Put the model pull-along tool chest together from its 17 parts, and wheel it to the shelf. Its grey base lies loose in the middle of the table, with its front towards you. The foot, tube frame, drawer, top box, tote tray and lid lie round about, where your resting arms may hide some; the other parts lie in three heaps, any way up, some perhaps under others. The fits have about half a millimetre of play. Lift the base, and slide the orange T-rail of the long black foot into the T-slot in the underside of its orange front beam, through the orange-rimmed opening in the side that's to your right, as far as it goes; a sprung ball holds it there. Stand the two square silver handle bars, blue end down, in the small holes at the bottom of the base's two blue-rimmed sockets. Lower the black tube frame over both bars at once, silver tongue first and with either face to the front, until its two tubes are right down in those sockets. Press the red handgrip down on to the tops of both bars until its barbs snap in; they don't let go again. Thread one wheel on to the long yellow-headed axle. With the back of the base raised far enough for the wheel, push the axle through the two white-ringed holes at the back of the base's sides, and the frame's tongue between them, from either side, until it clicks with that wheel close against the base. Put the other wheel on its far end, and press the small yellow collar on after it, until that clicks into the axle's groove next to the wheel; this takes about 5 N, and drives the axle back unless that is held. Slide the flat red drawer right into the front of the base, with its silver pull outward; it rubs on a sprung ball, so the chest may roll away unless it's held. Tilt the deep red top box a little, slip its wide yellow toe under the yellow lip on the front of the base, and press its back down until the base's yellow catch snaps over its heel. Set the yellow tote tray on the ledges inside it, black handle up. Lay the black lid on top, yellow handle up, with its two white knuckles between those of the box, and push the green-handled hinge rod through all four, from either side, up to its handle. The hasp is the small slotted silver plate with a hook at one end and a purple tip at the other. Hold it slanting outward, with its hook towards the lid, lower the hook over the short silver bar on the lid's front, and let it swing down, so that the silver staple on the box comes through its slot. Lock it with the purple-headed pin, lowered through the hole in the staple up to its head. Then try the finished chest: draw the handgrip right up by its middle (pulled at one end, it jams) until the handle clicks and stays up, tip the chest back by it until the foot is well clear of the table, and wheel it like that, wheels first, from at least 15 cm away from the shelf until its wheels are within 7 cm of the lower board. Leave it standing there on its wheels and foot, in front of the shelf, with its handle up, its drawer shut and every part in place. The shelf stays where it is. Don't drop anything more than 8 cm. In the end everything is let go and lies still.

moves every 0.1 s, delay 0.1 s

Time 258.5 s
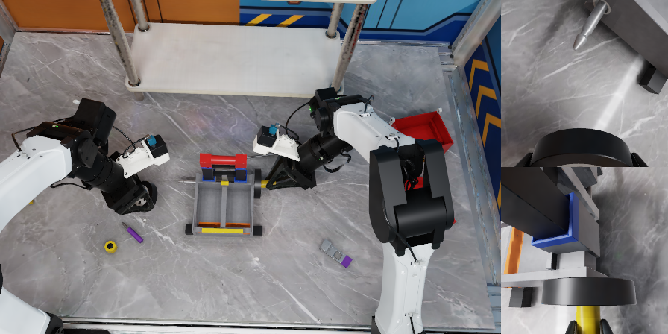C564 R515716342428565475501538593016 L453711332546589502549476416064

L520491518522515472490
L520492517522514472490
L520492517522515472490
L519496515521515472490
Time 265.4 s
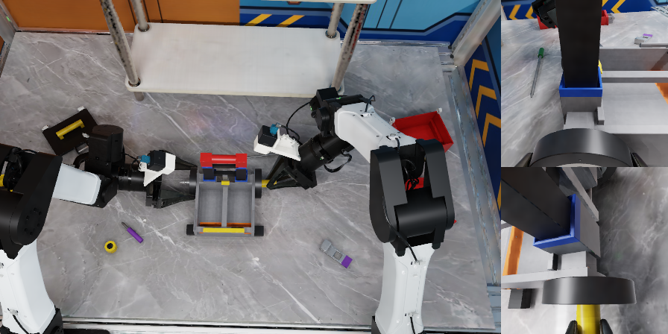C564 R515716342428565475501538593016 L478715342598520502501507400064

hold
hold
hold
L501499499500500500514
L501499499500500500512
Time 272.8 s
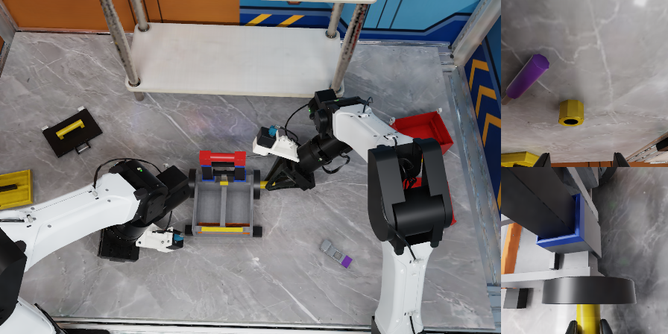C564 R514717342428564475501538593016 L437713307455589496502497400044

L499520508504501497500
L501515508504501497500
L502513508504501498500
L501512507503501498500
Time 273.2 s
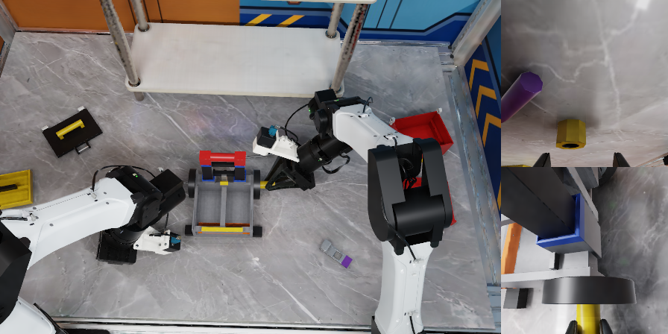C564 R514717342428564475501538593016 L435718307457590497501498400044

L500513506503500499500
L498513506
L499513505
L499512505
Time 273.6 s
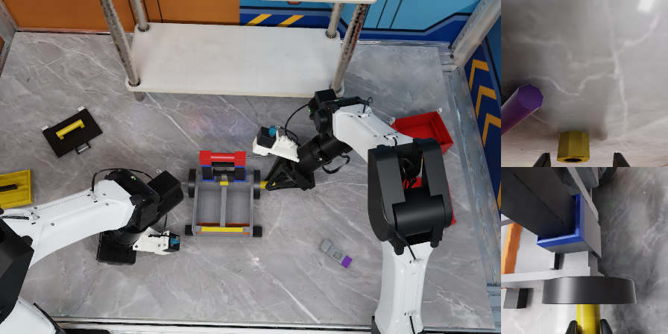C564 R514717342428564475501538593016 L435720307458591498501499400044

L501509505
L501507505
L502505505
L501505504
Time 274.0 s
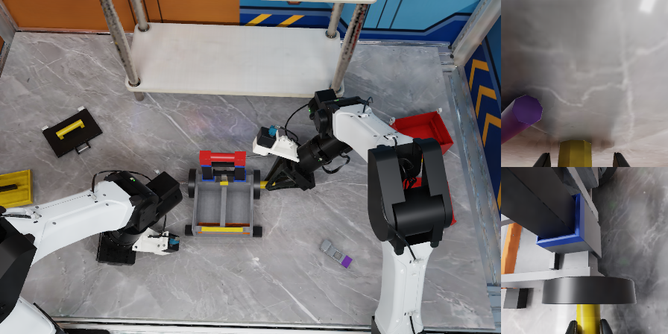C564 R514717342428564475501538593016 L434722308458591499501499400044

L501505503
L501505503
L501504503
L501503502
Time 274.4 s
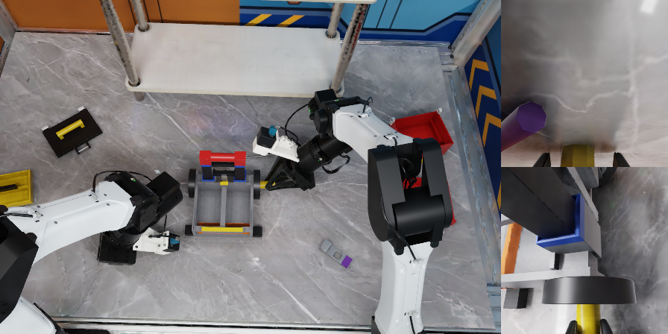C564 R514717342428564475501538593016 L434722308458591499501500400044

L501501502
hold
hold
hold
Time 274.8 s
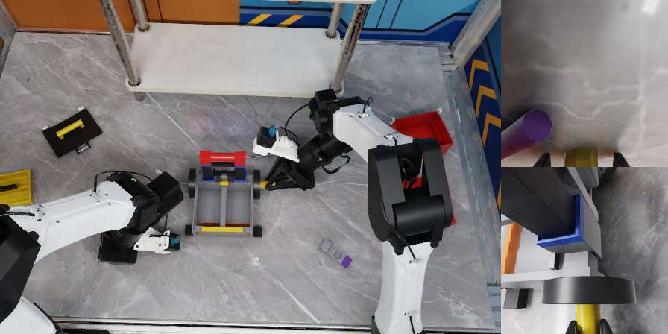C564 R514717342428564475501538593016 L435723309458591500501500400044

L500500500500500500466
L500500500500500500466
L500500500500500500482
L500500500500500500488
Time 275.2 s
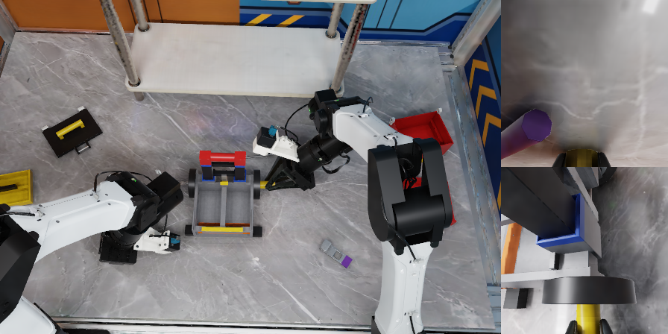C564 R514717342428564475501538593016 L435723309458591500501500400022

L500500500500500500488
L500500500500500500488
L501487500
L501474501
L504468505500500494490
L507466510501500488490
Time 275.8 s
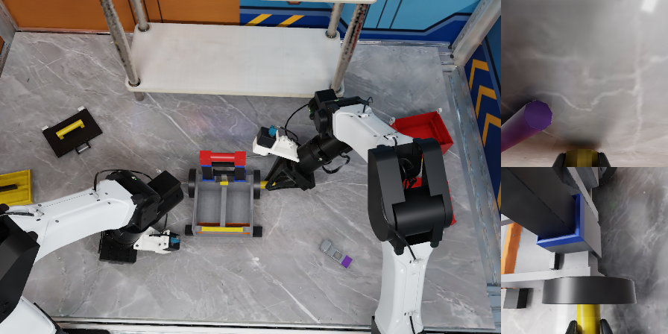C564 R514717342428564475501538593016 L435721309458591500501500400022

L509473511501500481490
L512480511499502476490
L516485512499503473490
L522486517500504470490
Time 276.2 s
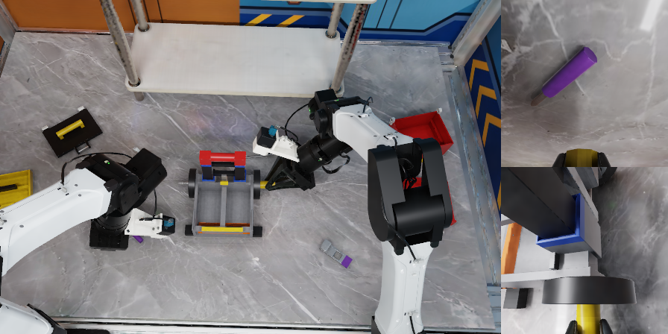C564 R514717342428564475501538593016 L434714313471596500504501400022

L527486521502504469490
L530485524504504467490
L530485524504504467490
L530484524505505466490
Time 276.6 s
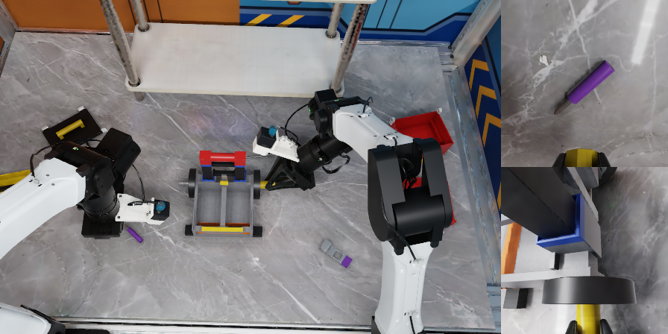C564 R514717342428564475501538593016 L437714317495600497505497400022

L531484526506505466490
L532485526506505465490
L532487527506505465490
L531489527506504465490
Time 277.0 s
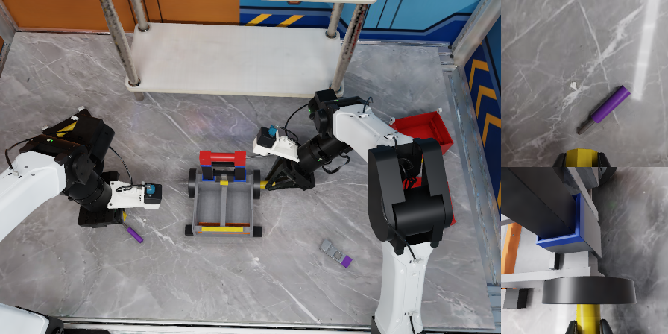C564 R514717342428564475501538593016 L441713323523597498504497400022

L531491527506504466490
L531490527506504465490
L530492526506504465490
L529492526506504465490
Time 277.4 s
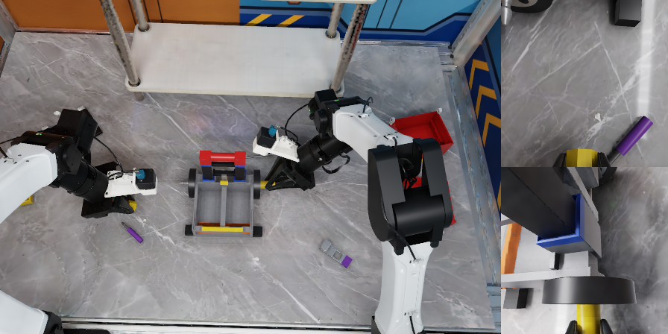C564 R514717342428564475501538593016 L446715329548588498503495400022

L528491527507504465490
L528490527508503465490
L527489528508502464490
L526487530509502464490
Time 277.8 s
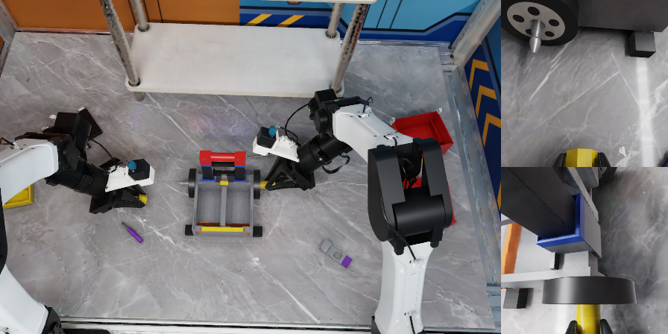C564 R514717342428564475501538593016 L451719334570572497502493400022

L526486528509502466490
L526483525509502470490
L523480520509502476490
L521479516508501482490
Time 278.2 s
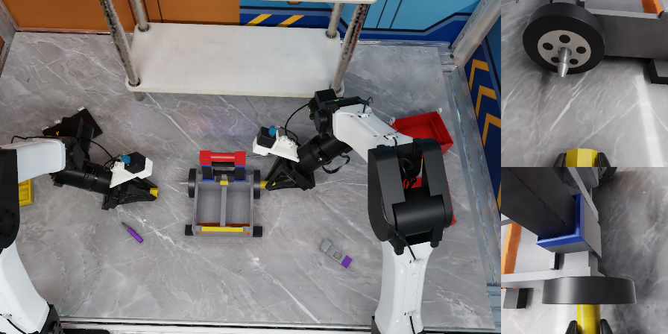C564 R514717342428564475501538593016 L456722339585553498501494400022

L520479512507501487490
L519481509505501489490
L520483504503502491490
L519485501501502492490
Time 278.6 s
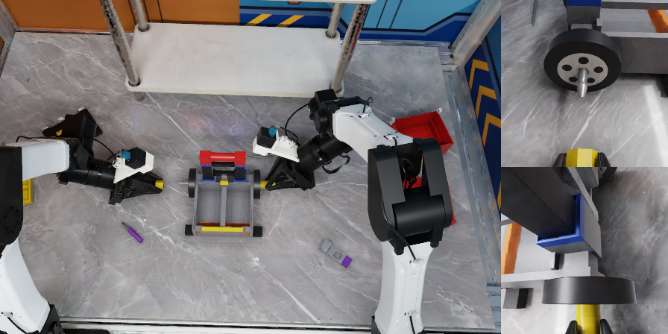C564 R514717342428564475501538593016 L459721342588547501501500400022

L518485500501502492490
L516485500501501492490
L513485500501501493490
L511485500501501493490
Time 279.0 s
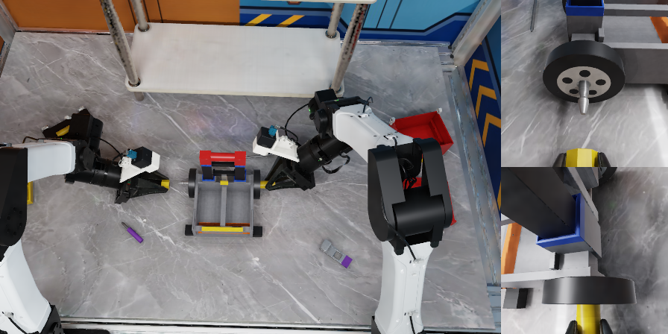C564 R514717342428564475501538593016 L462721342589546501501499400022

L510484500502502493490
L509484500502502493490
L509484499502502493490
L510484499502502493490
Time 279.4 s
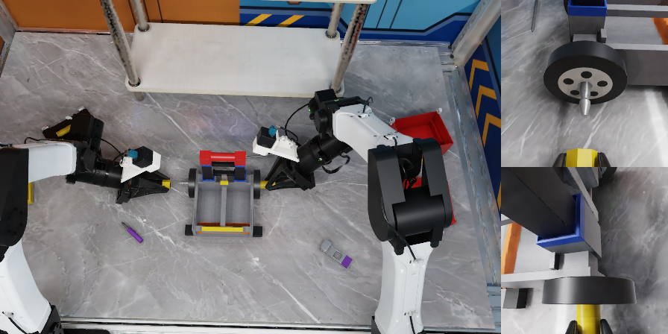C564 R514717342428564475501538593016 L462721343589546501501499400022

L508485499502502494490
L505487500502501495490
L502490500502501497490
L501495500
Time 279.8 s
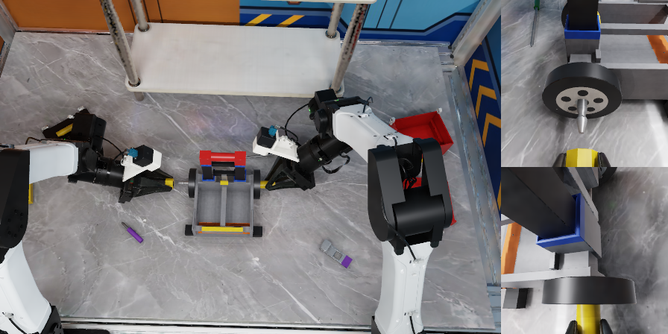C564 R514717342428564475501538593016 L465718342591542500500500400022

hold
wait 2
L502501500
L504501500
L506501500499500500490
